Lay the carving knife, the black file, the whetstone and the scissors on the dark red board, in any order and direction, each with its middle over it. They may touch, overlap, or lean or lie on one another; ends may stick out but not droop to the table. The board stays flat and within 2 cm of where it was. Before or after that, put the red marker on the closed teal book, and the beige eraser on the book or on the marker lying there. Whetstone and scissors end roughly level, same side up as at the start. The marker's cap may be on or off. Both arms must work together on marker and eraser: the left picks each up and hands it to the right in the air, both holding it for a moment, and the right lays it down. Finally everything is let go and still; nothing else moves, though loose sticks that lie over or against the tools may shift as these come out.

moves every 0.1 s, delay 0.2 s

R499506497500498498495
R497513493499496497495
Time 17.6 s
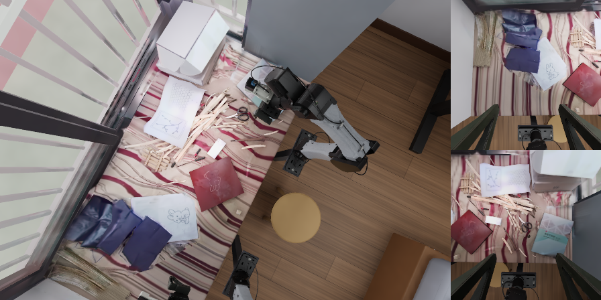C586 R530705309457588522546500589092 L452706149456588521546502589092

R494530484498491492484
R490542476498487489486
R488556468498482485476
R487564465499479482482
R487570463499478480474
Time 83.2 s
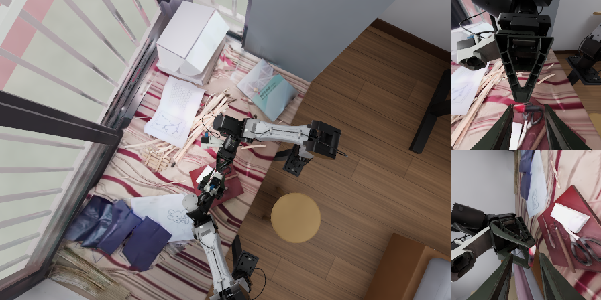C586 R491744251453536420512593535042 L495746244538540583590503457046

R508519489499500492500 L501503499
R508516492500500492500 L501503499
R509515493500500493500 L501502499
R509514493500500494500
R509514493500500493500
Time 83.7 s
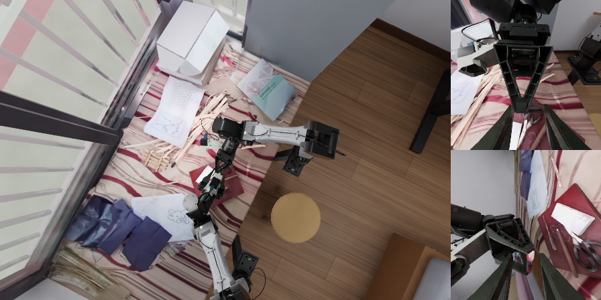C586 R491746249454536419513593534042 L495747244538540583590503457046

R509514493500500494500
R507511494500500495500
R504507497500500497500
R501503499
hold
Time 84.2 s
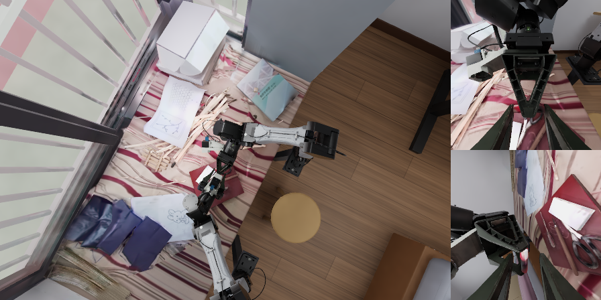C586 R493749248456538419518593533042 L495747244538540583590503457046

hold
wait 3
R500497500500500500460
R500495500500500500460
R500496501501501500481
R499498503502502499489 L498498502
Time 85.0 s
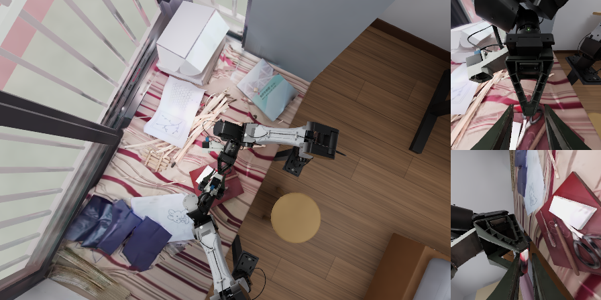C586 R493749247456537418517593533015 L496747244539540583590502457046

R499498503502502499489 L498498501
R499498503502502499489 L498498501
R499498503 L498498501
R499498503 L498498501
R498497503 L498498501
R498497503 L498498501
R498497503 L498498502
R497497503 L497498502
R497497503 L497499502
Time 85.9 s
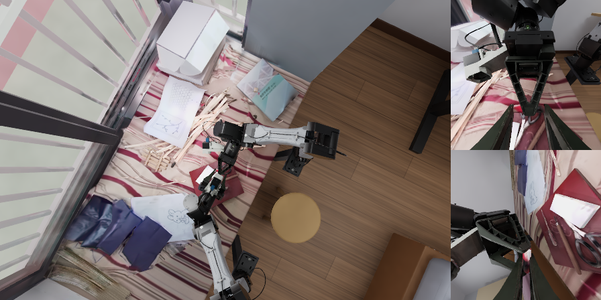C586 R493748246457537418518593533011 L496747244540540583590501456046

R497497503 L497499502
R498497502 L497499502
R498498501 L497499502
L498499501
L498500501
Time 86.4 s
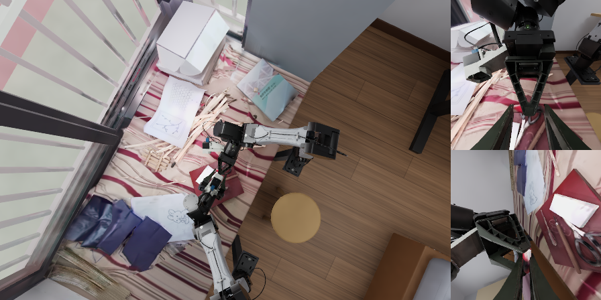C586 R493748247457538418519592533011 L496747244540540583590501456046

L498500501
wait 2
L499500501500500500514
L499500501500500500505
L500501500499500500516
R502497497498498501490 L505504499499501499511
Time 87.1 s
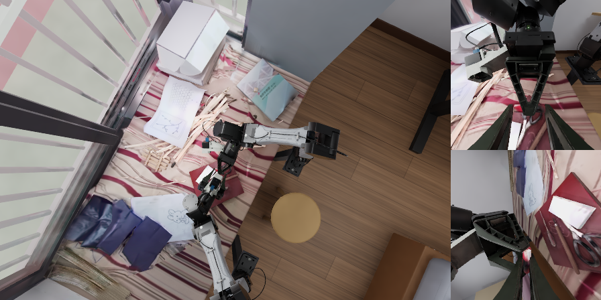C586 R493748247456540420519592535011 L495746244538539583590503457052

R503497497497498501490 L504502496499501498507
R503497497497498501490 L503501493
R505496501498498501490 L499496484
R506495505 L496491476
R513495519502499500490 L496482473
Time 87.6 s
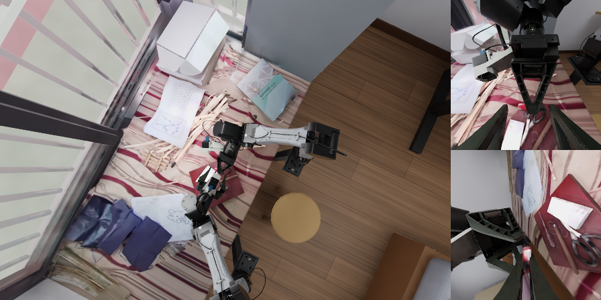C586 R493748247456540420520592535011 L493746244537540584591503458065

R517493532506499502490 L498475473501504500500
R523493547514498504490 L505479480501505499500
R527496556521495507490 L506479489503505500500
R532506564528493507490 L507482495504504500500
R535515568533491505490 L507486496504504500500
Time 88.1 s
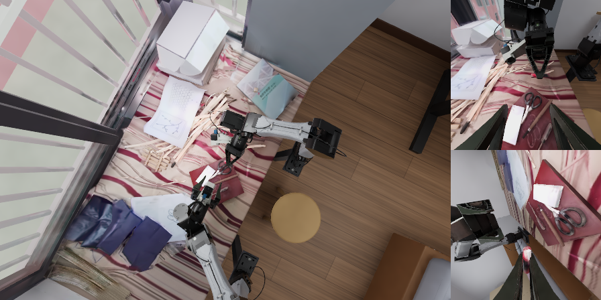C586 R504749257462548421537586534011 L489742236536543583592501460065

R540523570536490501490 L507489496503503499500
R544526571536490497490 L507491497502503499500
R548526573536491493490 L507491497502503499500
R551525573535491490490 L507491497502503499500
R553523573535491488490 L506492497502503499500
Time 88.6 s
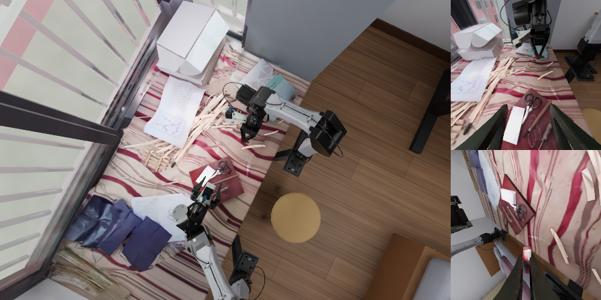C586 R520753283467572440539569561011 L489740236537542583591502459065

R555521573534492487490 L504495498
R556519573533492486490 L503498499
R557519574533493484490
R556521567530493484490
R555523559526494483490
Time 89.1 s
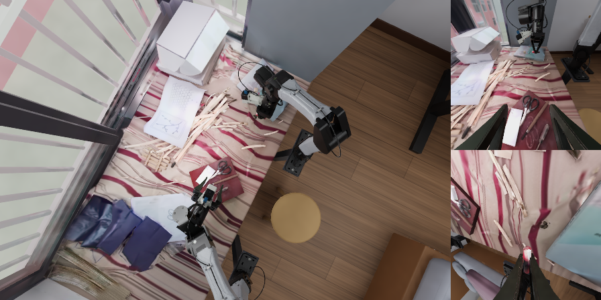C586 R539760310480594472544535583011 L490738235539540583590502456065

R546528540518495485490
R537532525512496486490
R525532510505496489490
R519532500500497491490
R515527496498498493490
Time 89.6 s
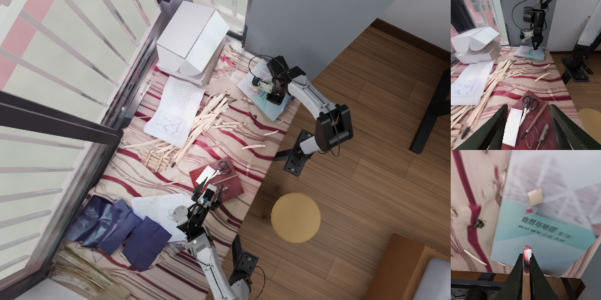C586 R552767331491600503543501590011 L491738235539540583590502456065

R513521495497499494490
R511514496498500495507
R510512496498500496500
R510512496498500496514
R510511496497500496500
